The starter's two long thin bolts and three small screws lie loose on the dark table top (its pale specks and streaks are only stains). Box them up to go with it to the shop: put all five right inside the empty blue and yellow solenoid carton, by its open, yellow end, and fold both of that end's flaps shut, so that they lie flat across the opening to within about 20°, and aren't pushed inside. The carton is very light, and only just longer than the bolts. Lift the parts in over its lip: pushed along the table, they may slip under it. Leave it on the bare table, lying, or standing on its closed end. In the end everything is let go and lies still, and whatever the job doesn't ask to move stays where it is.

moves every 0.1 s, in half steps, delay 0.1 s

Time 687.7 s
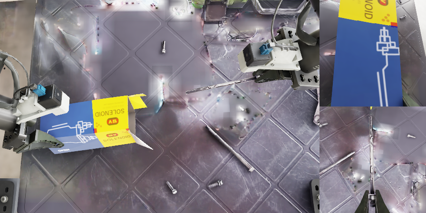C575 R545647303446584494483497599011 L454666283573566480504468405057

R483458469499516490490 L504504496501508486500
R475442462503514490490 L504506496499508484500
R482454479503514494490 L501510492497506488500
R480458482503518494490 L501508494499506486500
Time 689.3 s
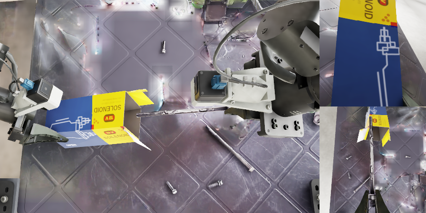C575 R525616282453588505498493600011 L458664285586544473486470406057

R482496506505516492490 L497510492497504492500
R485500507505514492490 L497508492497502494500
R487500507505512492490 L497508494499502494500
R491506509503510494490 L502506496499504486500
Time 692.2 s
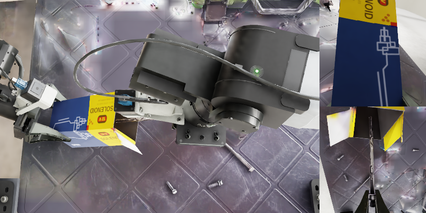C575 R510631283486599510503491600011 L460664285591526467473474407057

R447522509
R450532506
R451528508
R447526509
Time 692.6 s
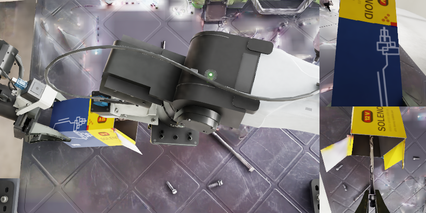C575 R500636284486598510504490599011 L460664285591526467473474407057

R466520507
R472516506
R472512506
R472514504
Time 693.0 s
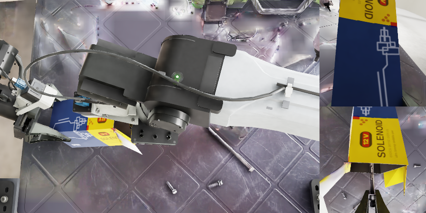C575 R495638285485598510504490599011 L460664285591526467473474407057

R476518504500500496490
R478516504
R482514504
R488512503
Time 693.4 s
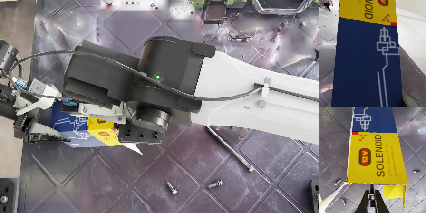C575 R491640285485598510504490599011 L460664285591526467473474407057

R488512503
R490512503
R496512500
R500510500
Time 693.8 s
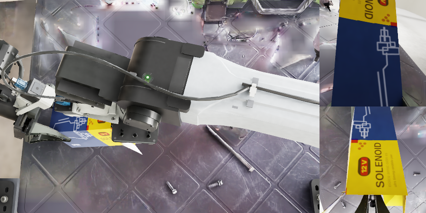C575 R489641285485598510504490599011 L460664285591526467473474407057

R502508502
R502508502
R502508502500500496514
R502508502500500496509
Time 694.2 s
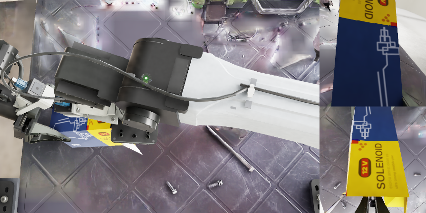C575 R489641285485598510504490599012 L460664285591526467473474407057

R502506502500500496506
R502506502
hold
hold
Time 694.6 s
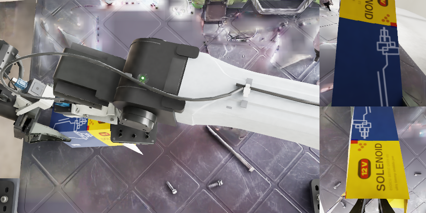C575 R489642285487599510504490599020 L460664285590527467473474407056

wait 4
R528476496500502502500
R555452491502504504500
R579430483503514514510
R587404480508524527510
R586418476509532537506
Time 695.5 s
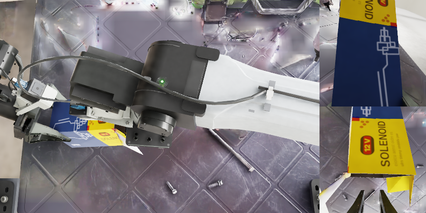C575 R498636283485598512508489599029 L460664285590527467473474407056

R588452472509536535500
R590502470506534526500
R586534472504532522500
R578542477504530518500
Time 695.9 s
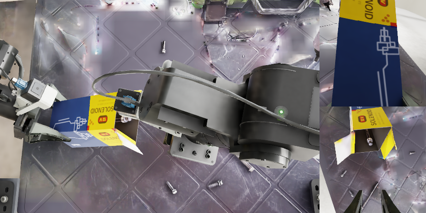C575 R510633279469593520526487596029 L460664285590527467473474407056

R576542477504528518500
R572542480504528522500
R573544482504528522500
R573548482506530522500
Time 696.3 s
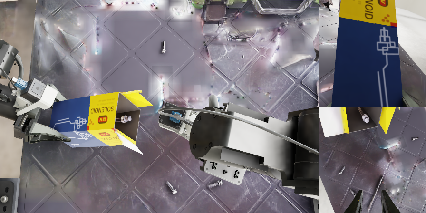C575 R521641275463589526538489592029 L460664285590527467473474407056

R573552482506530522500
R571550486506530520500
R571552490506532522500
R569550490506532524500
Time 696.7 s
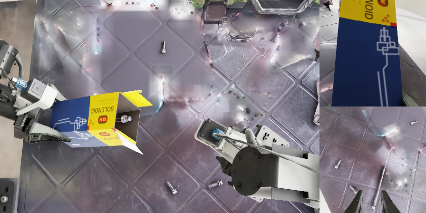C575 R531650270457584534550491586029 L460664285590527467473474407056

R568550492506530522500
R548532500504526518500
R540528502503524516500
R536524501505520516500
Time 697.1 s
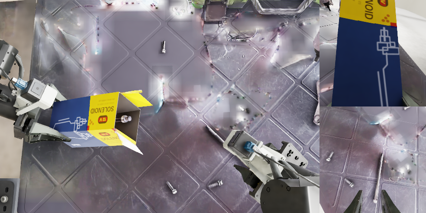C575 R539656268454580540559494581029 L460664285590527467473474407056

R538528501505518514500
R532524503505518514500
R529520505503516512500
R525516506503514512500
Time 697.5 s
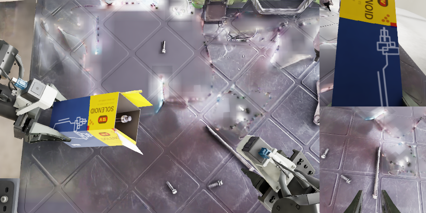C575 R544660266453577544564495577029 L460664285591526467473474407056

R523514506503512512500
R522516504503510510500
R522518504503510510500
R520516504503510508500
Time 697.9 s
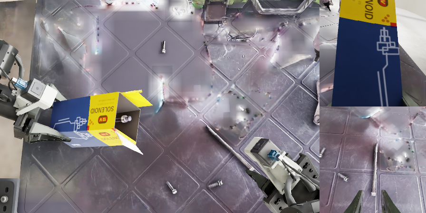C575 R546661265452575545566497575029 L460664285591526467473474407056

R517512507503508508500
R513508509503508506500
R513508509502506504500
R511508507
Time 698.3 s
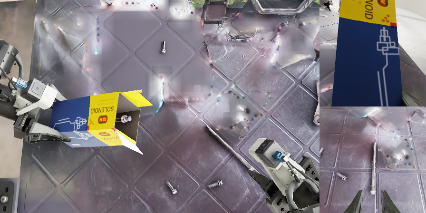C575 R547662265452574547568498573029 L460664285591526467473474407056

R511508507
R510508505
R508506505
R504502504
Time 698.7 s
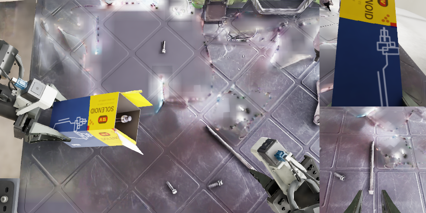C575 R548663266452574548569498572029 L460664285591526467473474407056

hold
hold
hold
hold
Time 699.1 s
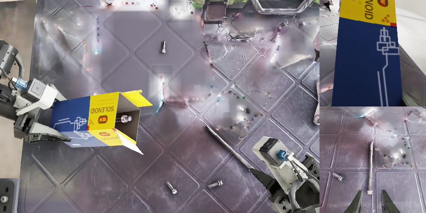C575 R548663266452573548569498572029 L460664285591526467473474407056

R500520498
R497540494
R502552496502502496500
R508556497501502492500
R508544499501502494500
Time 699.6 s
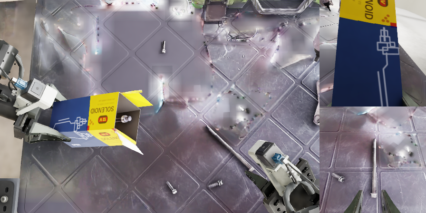C575 R547670265451572548570500572029 L460664285591526467473474407056

R506534499
R506520501
R506512501
R504506502
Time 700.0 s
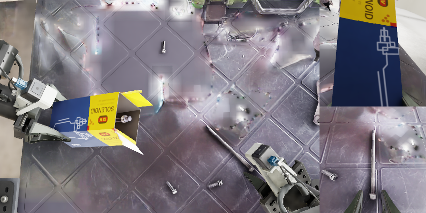C575 R547673265451573549570499571029 L460664285591526467473474407056

R502504500
R504504500
R502504500
hold
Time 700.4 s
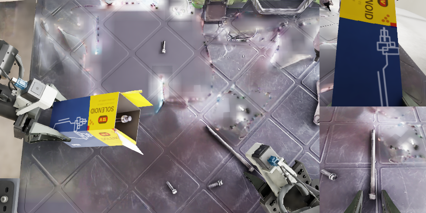C575 R547673265452573549570499571029 L460664285591526467473474407056

hold
R500502500500500500471
R500502500500500500471
R502502500500500498491
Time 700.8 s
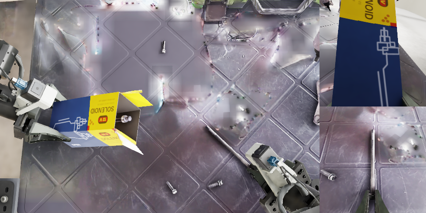C575 R547674265452572549570498571010 L460664285591526467473474407056

R502502498500500498491
R502502498500500498491
R500484498
R500466498
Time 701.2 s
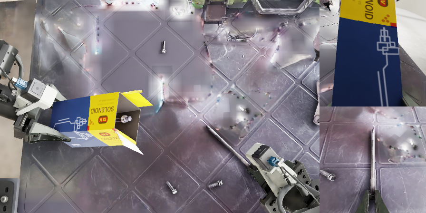C575 R548673266453573550570496571010 L460664285591526467473474407056

R494448497
R479436492495498510491
R469442491493500517491
R471460493495500514491
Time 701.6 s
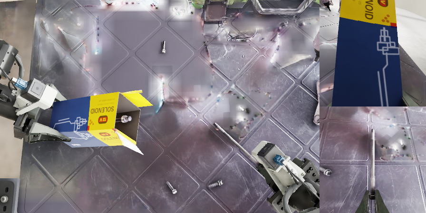C575 R550668266455574550570494571010 L460664285591526467473474407056

R480474496497500510491
R482478496497500508491
R482478496497500508491
R482478496497500508491
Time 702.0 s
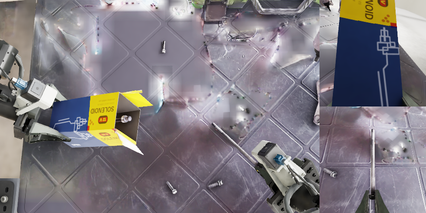C575 R549667265455574550570495571010 L460664285591526467473474407056

R486480497499500508491
R492488499
R496494500
hold
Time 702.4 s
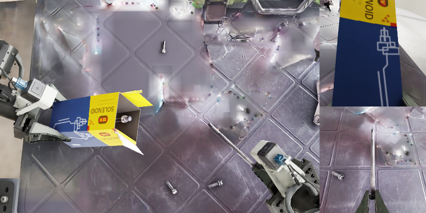C575 R548665265452573549570498571010 L460664285591526467473474407056

hold
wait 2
R483468512501486494491
R468438521501472486491
R450412523498456482491
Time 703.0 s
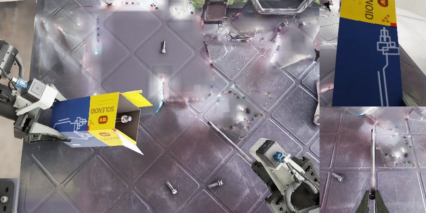C575 R546660268453574548569497572010 L460664285591526467473474407056

R445410515498444476491
R446418507498436474491
R446424503498432474491
R448430501498432474491
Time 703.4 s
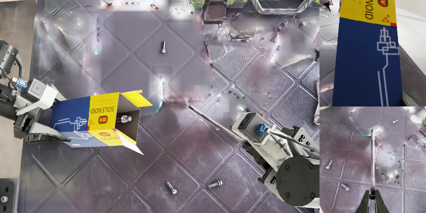C575 R538643274452579538553491584010 L460664285591526467473474407056

R448432499496432474491
R446432499494434478491
R446432501494436480491
R442432503494436482491
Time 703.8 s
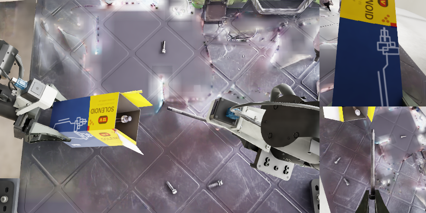C575 R531630278457587525527486595010 L460664285591526467473474407056

R436432506494438482491
R438470501494454478491
R443506495494472472491
R445536493492484477491
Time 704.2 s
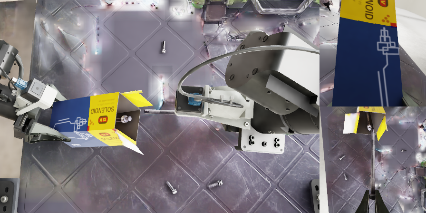C575 R522621281465593515504485599010 L460664285591526467473474407056

R437544496495492484491
R431544494495494492491
R423544495498496496491
R421548497
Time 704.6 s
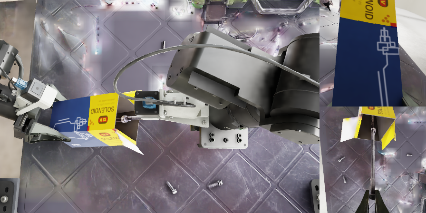C575 R511628282471595513499487599010 L460664285591526467473474407056

R419552497
R443540495
R445538493496502496491
R443534493
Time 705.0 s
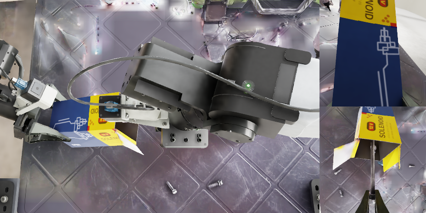C575 R501634283472595513498486599010 L460664285591526467473474407056

R441536493
R463534491
R467528491
R465524491
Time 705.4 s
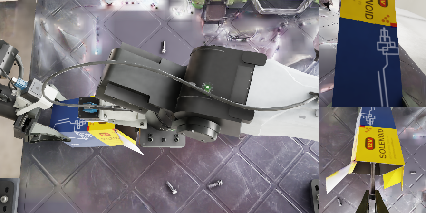C575 R495637284473596513499486599010 L460664285591526467473474407056

R463526491
R471530489
R475528488
R475524488
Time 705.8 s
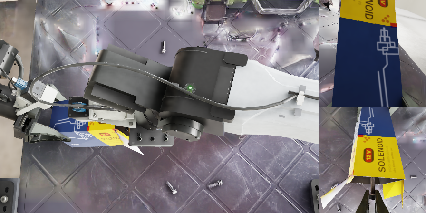C575 R491639284473595513499486599010 L460664285591526467473474407056

R473522488
R473524488
R477524488
R483522487
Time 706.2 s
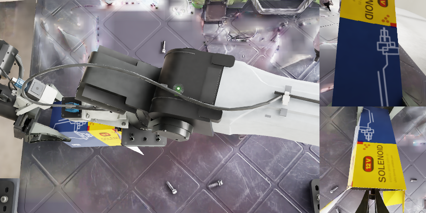C575 R488640285473595513499486599010 L460664285591526467473474407056

R487518489
R489516489
R489516487
R493516489496500496514
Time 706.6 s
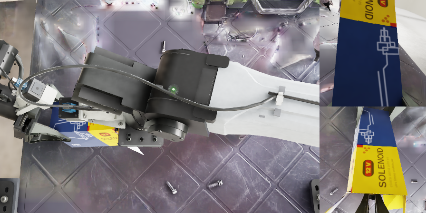C575 R487641284473595513499486599010 L460664285591526467473474407056

R495510490496500498509
R498504496498500500506
hold
hold
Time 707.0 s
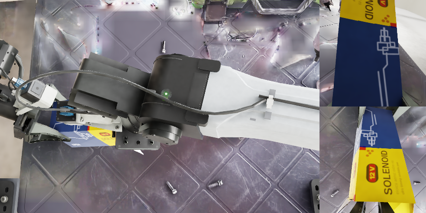C575 R487642284474596513499487599019 L460664285591527467474474407056

hold
hold
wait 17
R531474491498496502500
R561444485496494504500
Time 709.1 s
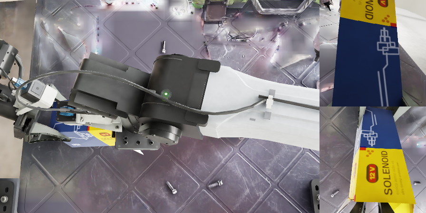C575 R488644283474596511499488599019 L460664285590527467474474407056

R578428475494486519505
R576410473493480535505
R554428479495482531500
R552474479494484525500
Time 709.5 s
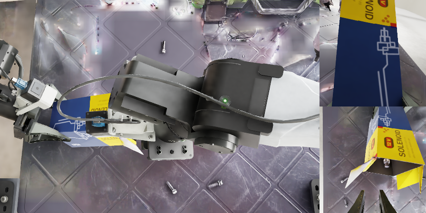C575 R499635277463593504492492599023 L460664285591526467474474407056

R554518473492484521500
R571538466491482517500
R550514479495488514500
R544510480496488518500
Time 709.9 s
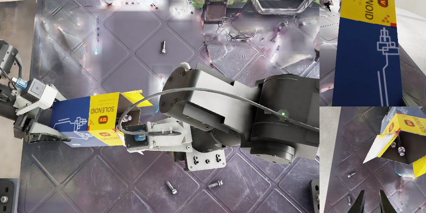C575 R508642272455589496484497599023 L460664285591526467474474407056

R542520480494486523500
R560538473492484521500
R544524478495488514500
R542524476495486516500
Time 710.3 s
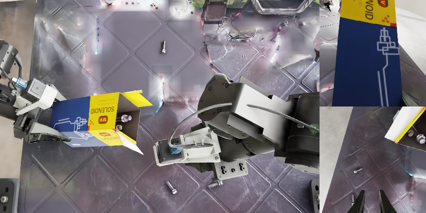C575 R515649267446584488477499597023 L460664285591526467474474407056

R540526476494486523500
R554538473492484523500
R542528478493486517500
R534520479495486514500
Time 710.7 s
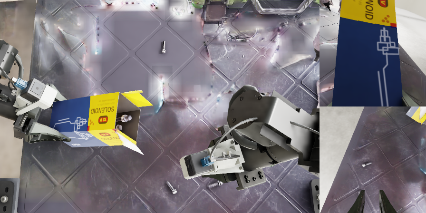C575 R522656263439577481471500596023 L460664285591526467474474407056

R527514484497488516500
R527514486497490514500
R523512488497492512500
R517508492499494510500
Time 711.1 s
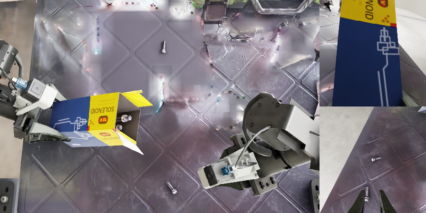C575 R527661260435572475465501594023 L460664285591526467474474407056

R516504495499496510500
R512502499501496508500
R512500499501498508500
R510500501501498508500
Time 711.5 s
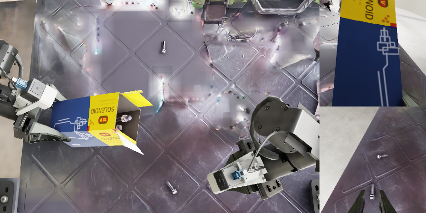C575 R529663258433569472462501593023 L460664285591526467474474407056

R510502501501498508500
R506500503501498506500
R504496504
R501494506
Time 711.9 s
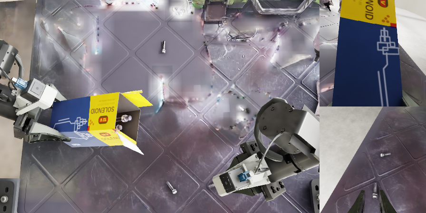C575 R530664257432567470461501592023 L460664285591526467474474407056

R501494508
R501494508
R501496508
R501496506
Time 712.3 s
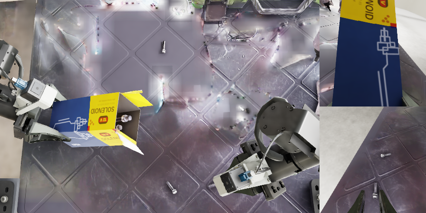C575 R530664258432567470461501592023 L460664285591526467474474407056

R500496504
hold
hold
hold
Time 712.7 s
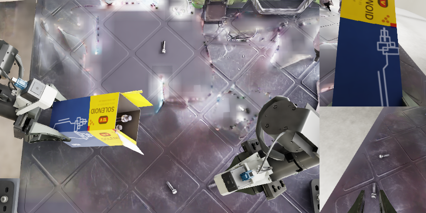C575 R530663258431566471461500592023 L460664285591526467474474407056

hold
hold
hold
R498520504500504500500
R499540508502506500500
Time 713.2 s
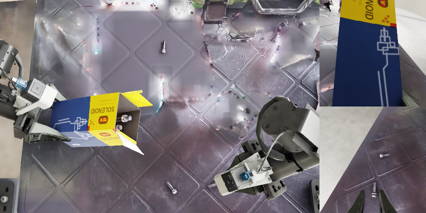C575 R530663258430565472461498592023 L460664285591526467474474407056

R503556506500506496500
R508562503495508490500
R506550503495506492500
R506542501495506492500
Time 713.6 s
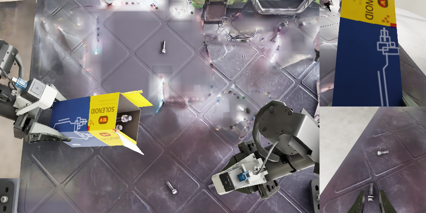C575 R529670259429565473462497593023 L460664285591526467474474407056

R506528501495506494500
R506518499495504494500
R504512500497504494500
R502510500497504494500
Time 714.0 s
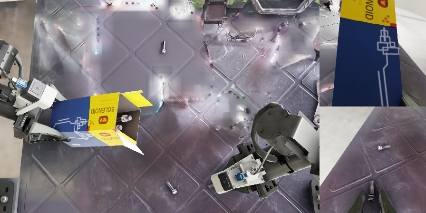C575 R530673259429566473463497593023 L460664285591526467474474407056

R502508502498504496500
R502508500498504496500
R502508500
R502506500
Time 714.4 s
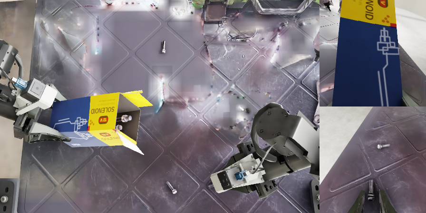C575 R530673259430566474464499593023 L460664285591526467474474407056

R500502500498500498477
R500502500500500498477
R500502500500500500493
R500502500500500500493
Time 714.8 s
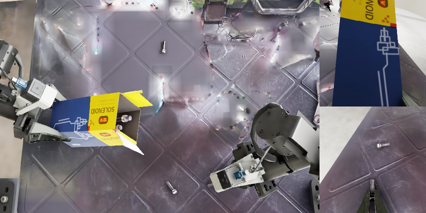C575 R530674259430566474465499594008 L460664285591526467474474407056

R502502500500500498493
R502484500
R502466500
R496446502
